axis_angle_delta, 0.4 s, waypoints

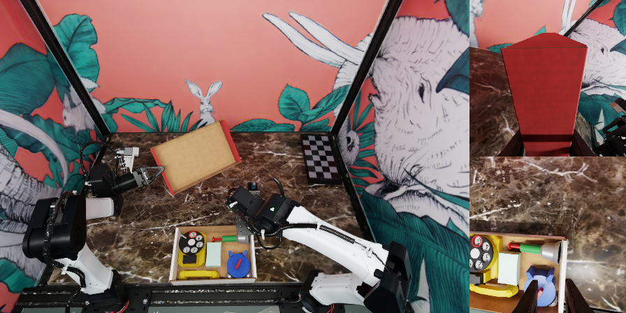R 187 -109 164, 38 12 -92, 8 -99 -9, 26. L 387 199 185, 50 -87 -1, -61 -36 71, 43. Camera -126 -58 870, 64 -1 -77, -1 -100 0

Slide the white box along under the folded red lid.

right position: -5.7 -1.6 -2.4; rotation: -0.61 0.72 -0.33 9.7; gripper: 2.6
left position: -0.4 0.1 0.1; rotation: 0.38 0.21 -0.90 0.5; gripper: 0.0
